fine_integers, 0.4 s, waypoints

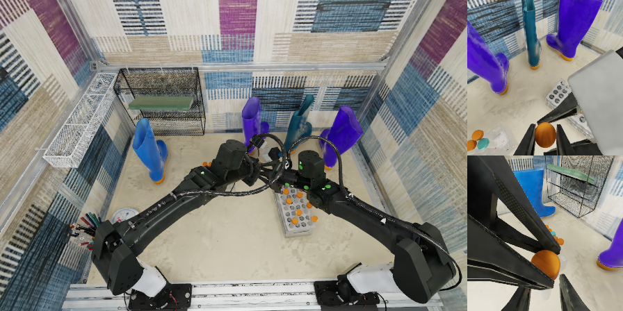R 336 -30 241, 48 83 -30, 86 -50 0, 30. L 336 -20 283, 61 -61 -50, -71 -71 0, 20. Camera -114 60 889, 62 0 -78, -2 -100 -1
33565,-3004,24055,-18579,-10650,-13636,3020,33579,-2032,28311,22474,-9323,12924,1959

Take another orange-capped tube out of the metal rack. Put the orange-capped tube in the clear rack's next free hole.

31265,-14160,19252,-21010,-14200,-9113,3114,44026,6024,26831,22423,-9113,13018,1323
